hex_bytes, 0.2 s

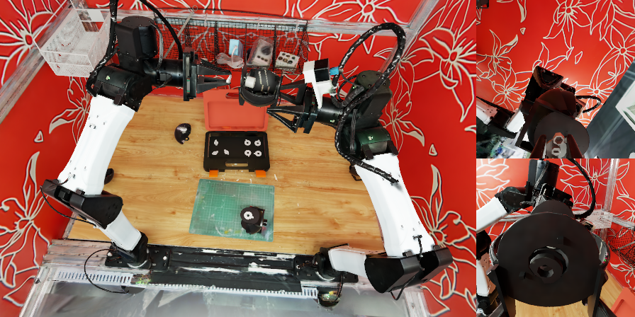R 92 404 410, -97 -1 23, 23 1 97, 59. L -20 378 452, 99 11 3, 9 -91 41, 16. Camera 897, 2 84 54, 100 -2 0

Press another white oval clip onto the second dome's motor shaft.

8008008008008008008167F58098027FB7FB807E1D
